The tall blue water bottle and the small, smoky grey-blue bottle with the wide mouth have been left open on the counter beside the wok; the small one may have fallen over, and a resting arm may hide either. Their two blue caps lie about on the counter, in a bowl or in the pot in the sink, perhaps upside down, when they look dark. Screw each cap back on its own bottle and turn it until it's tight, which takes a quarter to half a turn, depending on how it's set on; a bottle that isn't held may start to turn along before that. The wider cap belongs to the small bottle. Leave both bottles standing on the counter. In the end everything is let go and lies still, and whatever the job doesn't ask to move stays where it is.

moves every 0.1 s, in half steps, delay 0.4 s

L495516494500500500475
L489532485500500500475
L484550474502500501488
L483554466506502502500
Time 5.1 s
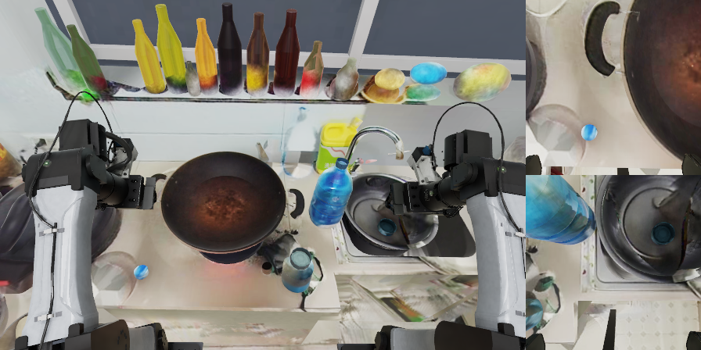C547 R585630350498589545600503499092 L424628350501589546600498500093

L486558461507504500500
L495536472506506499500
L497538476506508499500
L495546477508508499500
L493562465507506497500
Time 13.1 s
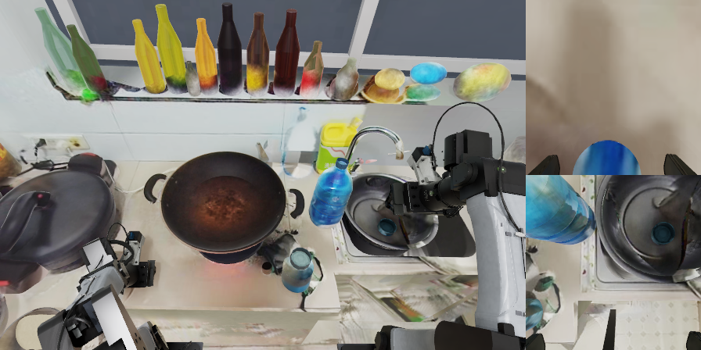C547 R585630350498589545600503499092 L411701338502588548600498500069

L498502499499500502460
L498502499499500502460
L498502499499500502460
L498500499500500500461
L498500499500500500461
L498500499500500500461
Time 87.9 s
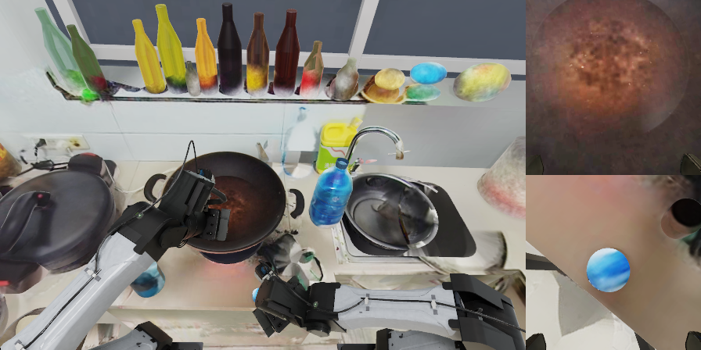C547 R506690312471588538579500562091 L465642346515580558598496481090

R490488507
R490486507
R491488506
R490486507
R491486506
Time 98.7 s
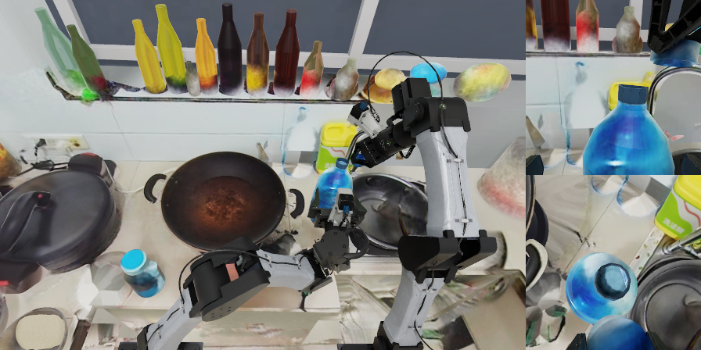C547 R561623382472586543583499555039 L547640367513485598599497486090

R493506495 L522514503506498512500
R493506495 L519516501504500512500
R493506495 L513512499503500510500
R493506495 L508510499501502508500
R493504493 L507512500501502508500
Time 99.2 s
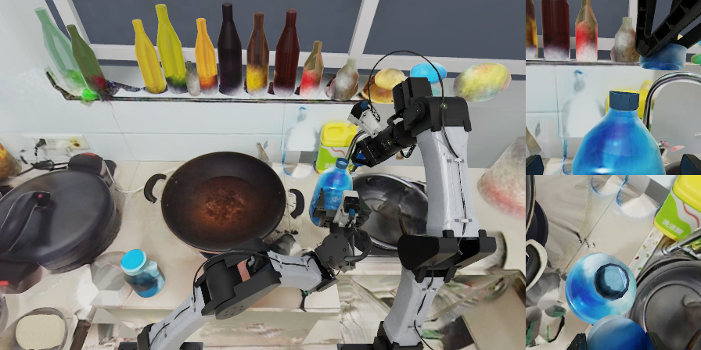C547 R561622383472586544583499555039 L551639368511478597599497488090

R493504493 L507514500500502507500
R493504493 L507514500500502507500
R493506493 L507514500500502507500
R493506493 L507514500500502507500
R493506495 L507514500500502507500
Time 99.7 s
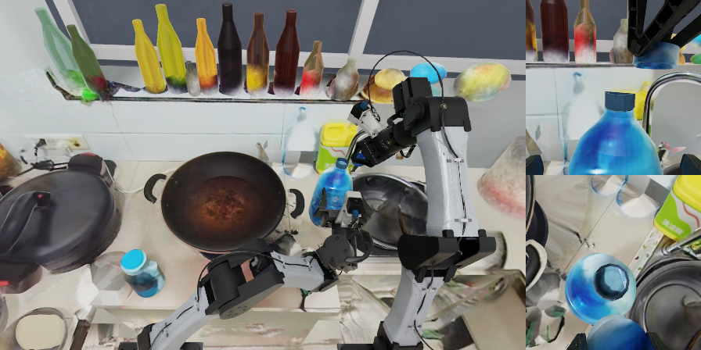C547 R561622383472586543583499555039 L552639368510477597599499489090

R495506494 L507514500500502507500
R495504494 L507512500500502507500
R495506494 L506510499501502506500
R496504495 L506506499
R496504495 L503504500
R495504497 L503502500
R495504497
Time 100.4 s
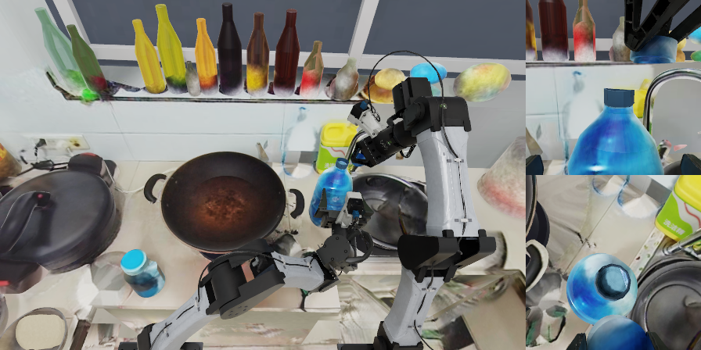C547 R561622382472586543583499556039 L552640368511478597599500489090

R495504497
R495504497
R495504497
R495504497
R495504497
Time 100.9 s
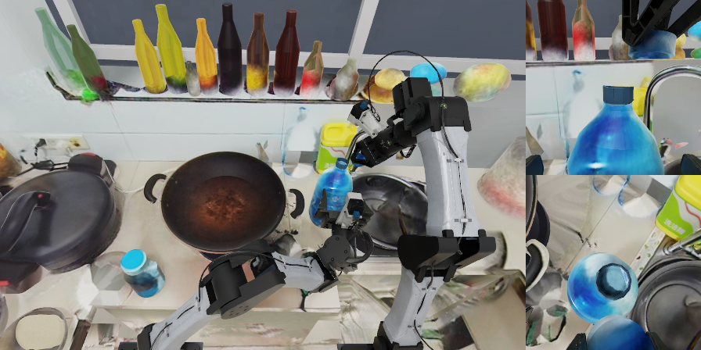C547 R561622382472586543583499556039 L552641368511478597599501489090

R495504497
R497504498
R497504498
R497504498
R497504498 L500504507
R498504499 L500502514
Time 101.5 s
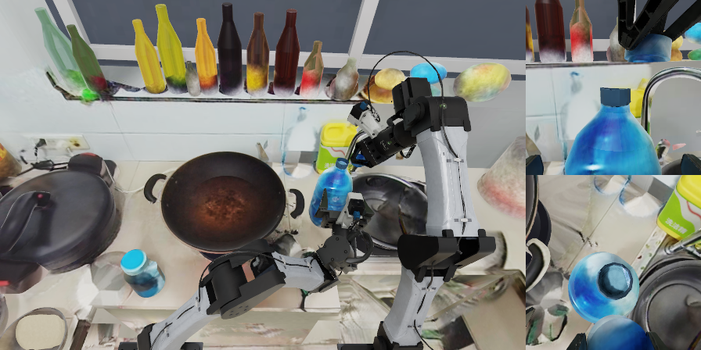C547 R561623382471586542583500556039 L553641368512477597599501488090

R498504499 L500500532502498501500
R498504499 L501498547504498501500
R498504499 L502492563
R498504499 L499486570
R498504499 L502480570
R498504499 L505478565503500492500
R498504499 L505482565501500491500
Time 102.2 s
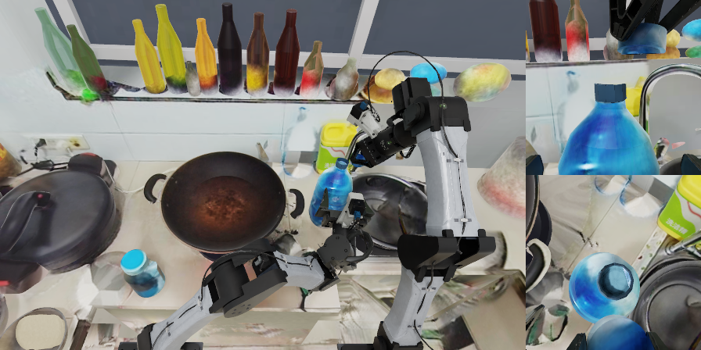C547 R561623382471586542583500556039 L554643371513477596599504487090

R498504499 L503486566501500491500
R498504499 L498504548503500490500
R498504499 L496518529503500490500
R498504499 L498518516501502491500
L499526512498500496500
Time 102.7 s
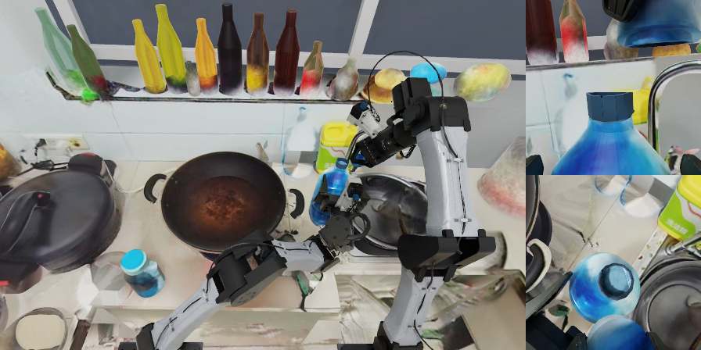C547 R561623382471586542583500556039 L555643382513477596599507489090

L499536512496500499500
L500544510494498501500
L502550511493498503500
L502552511492498504500
L501558513491498506500
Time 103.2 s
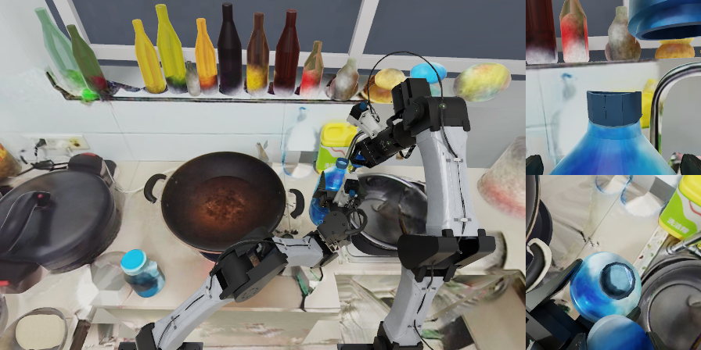C547 R561623382471586542583501556039 L555644387512475596599504489090

L501564513490496507500
L501568513489496509500
L501574513487496511500
L501572513487496511500
L500570514489496509500
L498570513489496509500
L500570514489496509500
L500570514489496509500
L500570514489496509500
L501570513489496509500
L501570513489496509500
L500570514489496509481
L500570514489496509481
L498570513489496509483
L500570514489496509483
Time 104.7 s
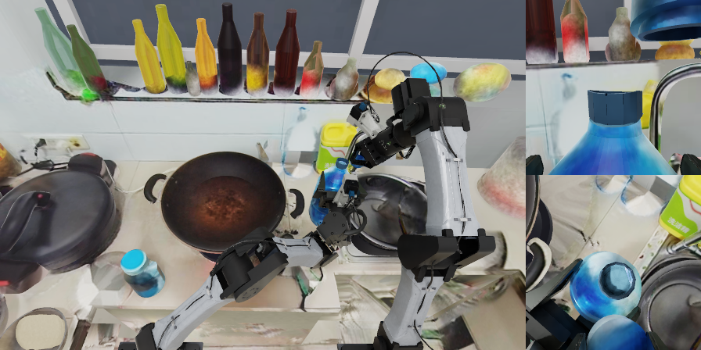C547 R561623382471586542583501556039 L555644387512474596599503489091

L500570514489496509483
L499570512489496509490
L501570513489496509490
L500570514489496509490
L498570513489496509490
L498570513489496509490
L500570514489496509490
L501570513489496509490
L501570513489496509490
R495502507502498501490 L501570513489496509490
R491504513 L498570513489496509490
R481508526503494502490 L498570513489496509490
R476512534504492505490 L498570513489496509490
R475512539504492505490 L498570513489496509490
R477508533505492503490 L500570514489496509490
